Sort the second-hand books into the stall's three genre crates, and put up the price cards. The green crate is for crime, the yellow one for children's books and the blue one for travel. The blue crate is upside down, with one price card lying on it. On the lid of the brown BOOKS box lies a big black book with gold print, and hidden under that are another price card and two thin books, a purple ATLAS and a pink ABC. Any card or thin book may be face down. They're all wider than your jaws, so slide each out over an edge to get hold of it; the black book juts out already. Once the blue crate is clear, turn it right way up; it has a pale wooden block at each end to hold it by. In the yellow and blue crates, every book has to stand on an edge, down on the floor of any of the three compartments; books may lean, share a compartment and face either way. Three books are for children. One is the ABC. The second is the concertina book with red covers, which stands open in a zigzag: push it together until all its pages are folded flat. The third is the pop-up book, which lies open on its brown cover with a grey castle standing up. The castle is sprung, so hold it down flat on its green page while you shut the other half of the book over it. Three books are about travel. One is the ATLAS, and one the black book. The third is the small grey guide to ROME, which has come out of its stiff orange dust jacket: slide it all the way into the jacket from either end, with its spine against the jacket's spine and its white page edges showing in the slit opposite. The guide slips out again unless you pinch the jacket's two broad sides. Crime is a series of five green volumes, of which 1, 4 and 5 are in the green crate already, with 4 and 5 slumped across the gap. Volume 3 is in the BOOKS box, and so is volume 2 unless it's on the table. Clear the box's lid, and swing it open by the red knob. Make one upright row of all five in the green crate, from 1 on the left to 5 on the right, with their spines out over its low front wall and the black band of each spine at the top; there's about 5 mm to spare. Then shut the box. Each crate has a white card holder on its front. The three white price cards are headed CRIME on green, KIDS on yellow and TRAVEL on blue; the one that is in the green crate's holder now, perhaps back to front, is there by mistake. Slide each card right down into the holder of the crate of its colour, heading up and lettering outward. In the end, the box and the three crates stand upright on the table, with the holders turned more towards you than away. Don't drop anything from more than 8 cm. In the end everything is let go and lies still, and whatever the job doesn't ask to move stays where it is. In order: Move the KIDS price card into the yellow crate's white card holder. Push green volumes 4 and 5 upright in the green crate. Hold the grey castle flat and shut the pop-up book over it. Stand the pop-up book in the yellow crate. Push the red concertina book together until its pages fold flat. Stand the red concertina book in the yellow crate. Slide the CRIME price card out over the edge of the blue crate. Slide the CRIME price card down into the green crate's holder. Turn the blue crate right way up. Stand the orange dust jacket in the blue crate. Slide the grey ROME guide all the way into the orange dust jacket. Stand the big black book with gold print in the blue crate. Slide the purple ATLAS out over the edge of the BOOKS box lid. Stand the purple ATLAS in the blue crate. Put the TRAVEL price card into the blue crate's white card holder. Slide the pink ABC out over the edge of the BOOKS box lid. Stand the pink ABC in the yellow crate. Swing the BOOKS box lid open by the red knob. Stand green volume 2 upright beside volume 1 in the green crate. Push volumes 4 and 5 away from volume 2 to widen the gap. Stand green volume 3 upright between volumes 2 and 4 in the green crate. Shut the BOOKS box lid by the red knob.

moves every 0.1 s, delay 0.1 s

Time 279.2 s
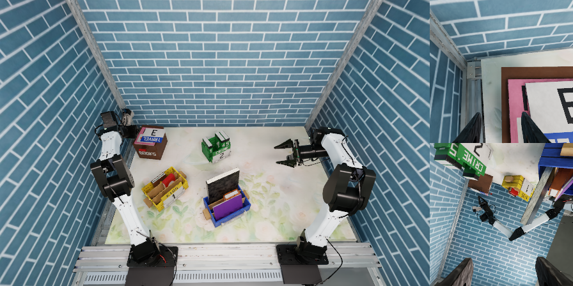C550 R567661368407535511502533406064 L391681426509564576599499489044

L500496500
L500497500
L500497500
L500497500
L500497500
L500497500
L500497500
L500497500
L500497500
L500497500
L500498500
L500498500
hold
L500498500
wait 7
L504496505502496500500
L508493510503492500500
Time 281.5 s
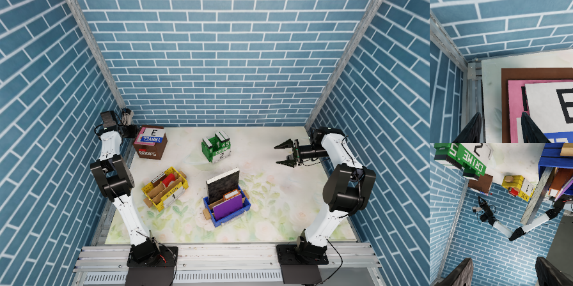C550 R567661368407535511502533406064 L391681426509563577599499489044

L513490515505488500500
L517491518507484500500
L517497517507482498500
L513501516507479497500
L509502515508478496500
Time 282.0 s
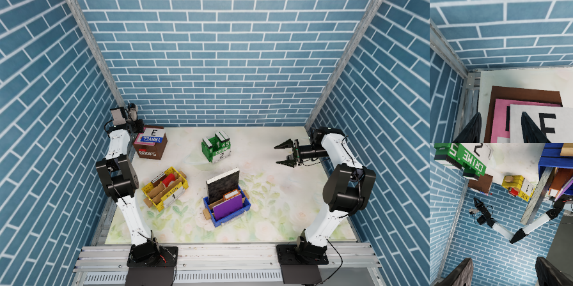C550 R567661368407535511502533406064 L399675431499557582600500501044

L508500514510477495500
L510498512512476493500
L513495511514474492500
L515493508516474491495
L515492506518474490495
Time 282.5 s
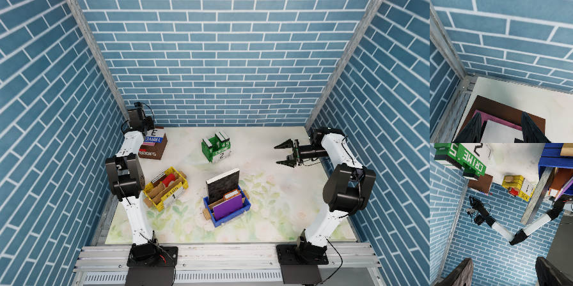C550 R567661368407535511502533406064 L407674436483549586597492524043

L513493503519475489495
L510493501520475489500
L510494497522475487500
L512494494523475486500
L515495490525476483500
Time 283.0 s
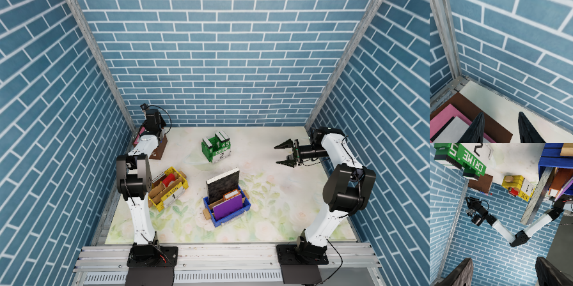C550 R567661368407535511502533406064 L417672438466534588586474543037

L517494487527476481500
L516496483529476480494
L516498480529477478494
L515501477530479477495
L515505475530480476500
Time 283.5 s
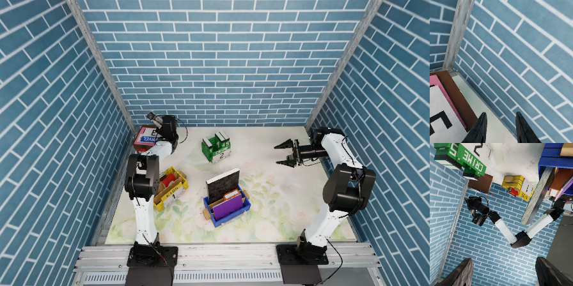C550 R567661368407535511502533406064 L429670434451516586566442548032

L515511471530481475500
L516516468530482474500
L515531458533480470500
L513543450536478466500
L501555446534475467500
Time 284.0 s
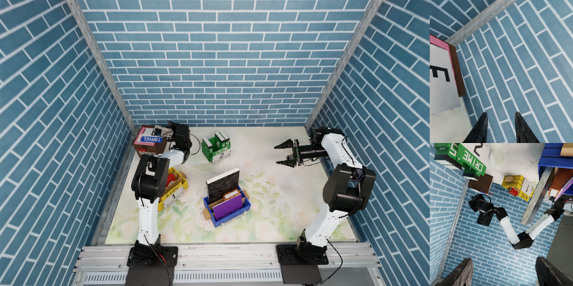C550 R567661368407535511502533406064 L439670424439501579535411529030

L489564446531474470500
L478560457522477478500
L472552467515481485500
L479537479508487492500
L485530487502492496500
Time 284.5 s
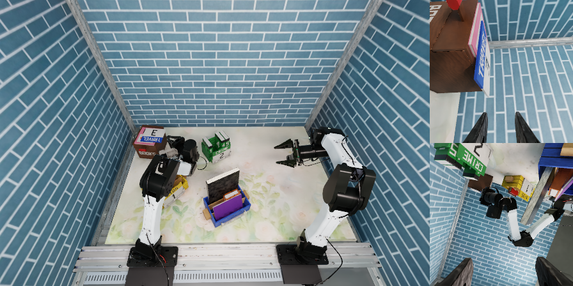C550 R567661368407535511502533406064 L439681410422498563502400498030

L490529491497495499500
L493531493494496501500
L493531493493497502500
L494531494492497502500
L495527495493498502500
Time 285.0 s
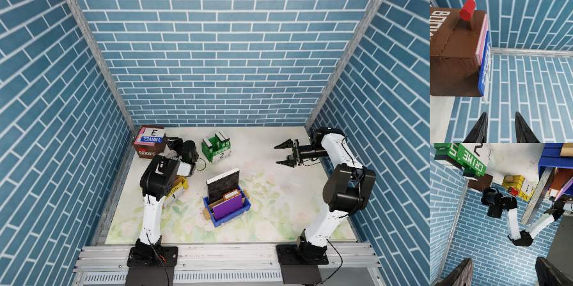C550 R567661368407535511502533406064 L437683408420497559498400493030

L496517497495498502500
L498507499497499501500
L499502499
hold
hold
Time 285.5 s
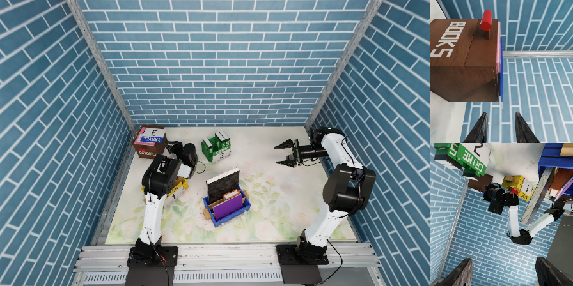C550 R567661368407535511502533406064 L435689407418499558499400498030

hold
L493499504
L485499509
L478498514500500501500
L476497518
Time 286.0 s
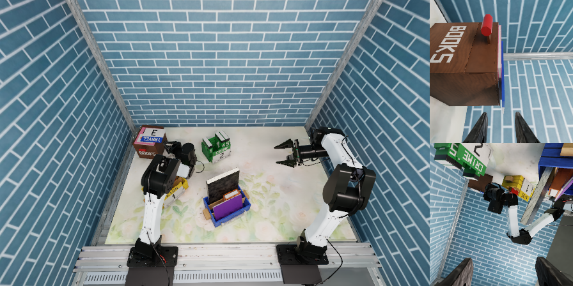C550 R567661368407535511502533406064 L432689407417500556500400499030

L482496521
L487495522501503500500
L495495517500504500500
L501497513500504500500
L504498509500503500470
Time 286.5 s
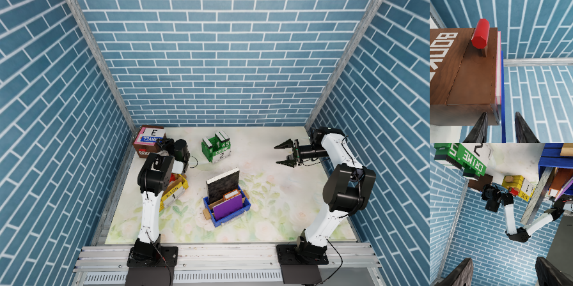C550 R567661368407535511502533406064 L423689411416500555500400500030

L504497508501502500470
L504496507502502500488
L503502505
L503500505
L503500505
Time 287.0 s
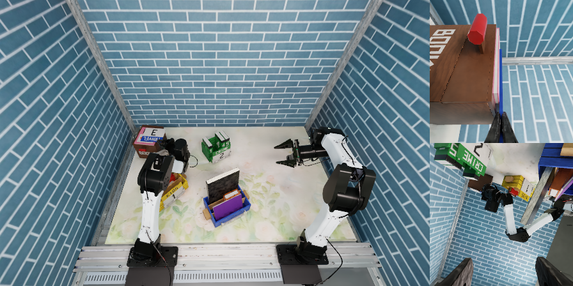C550 R567661368407535511502533406064 L424688412417500555500400499004

L503500504
L502500502
L501492501
L501484500
L500478500
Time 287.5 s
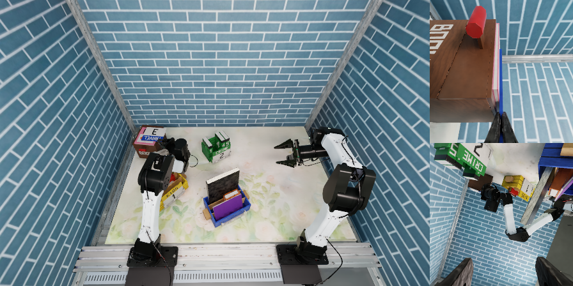C550 R567661368407535511502533406064 L424688413418499557500400499004

L500471499
L500472498
L500473498
L499474497504499499497
L499475497504499499497
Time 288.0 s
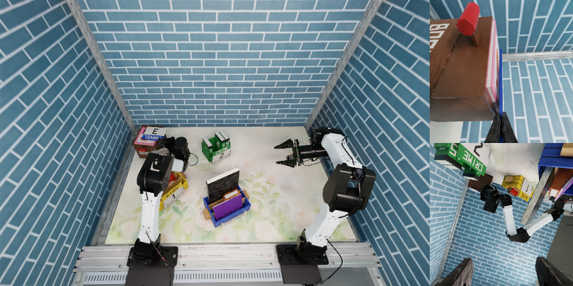C550 R567661368407535511502533406064 L425688414418501558501400503004

L499475496505499499497
L499475496505499499497
L499477497505499499497
L499483497504499499497
L499493498
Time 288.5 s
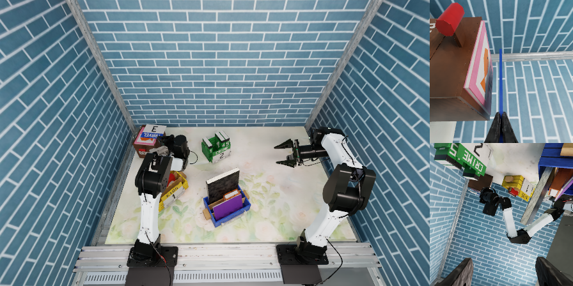C550 R567661368407535511502533406064 L425682414418500558500400501004

hold
L500502499
L500502500
L500502500
L500502500
L500502500
L500502500
L500502500
L500502500
hold
L509497501498503501497
L519493501496506502497
L532485500492511505497
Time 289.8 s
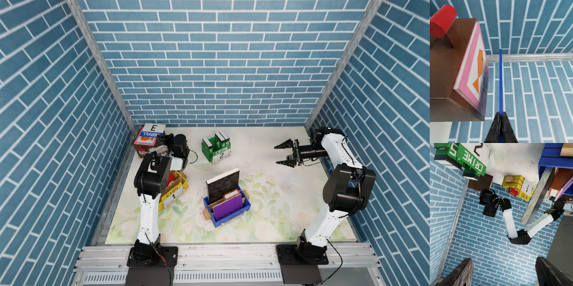C550 R567661368407535511502533406064 L425681413418500558500400500004

L544477499490515507497
L557467496488521509497
L564465493485525511497
L569469488483528514497
L572473484481530516497
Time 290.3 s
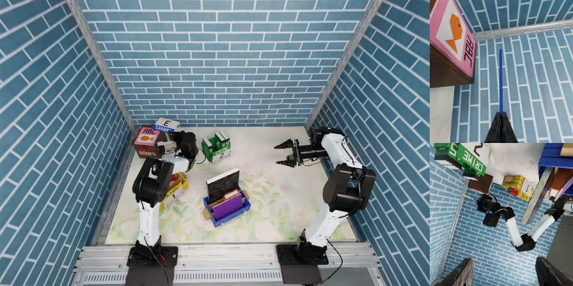C550 R567661368407535511502533406064 L444670413432501574508401508004

L574479479481531518497
L575482476482533520497
L575485470484534520497
L574487466486535520497
L572487461489535519497
